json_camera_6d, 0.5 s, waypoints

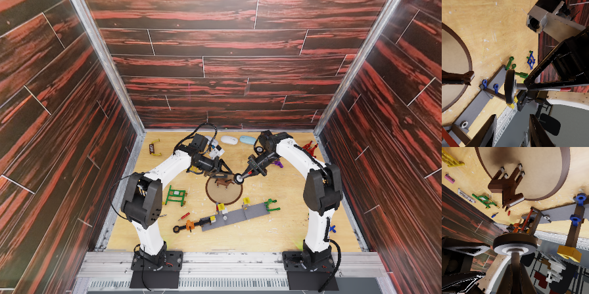R 107 127 839, -71 62 33, 66 76 -2, 10. L 26 119 832, 84 42 33, 51 -44 -74, 33. Camera 911, 0 -62 -78
{"right": {"position": [0.107, 0.127, 0.839], "rotation": [0.264, -0.200, 0.944, 0.655, 0.755, -0.024], "gripper": 0.010}, "left": {"position": [0.026, 0.119, 0.832], "rotation": [0.167, -0.791, 0.589, 0.512, -0.441, -0.737], "gripper": 0.033}}

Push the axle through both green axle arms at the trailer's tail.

{"right": {"position": [0.104, 0.122, 0.834], "rotation": [0.248, -0.197, 0.949, 0.646, 0.764, -0.010], "gripper": 0.000}, "left": {"position": [0.026, 0.119, 0.832], "rotation": [0.167, -0.789, 0.591, 0.512, -0.442, -0.736], "gripper": 0.034}}
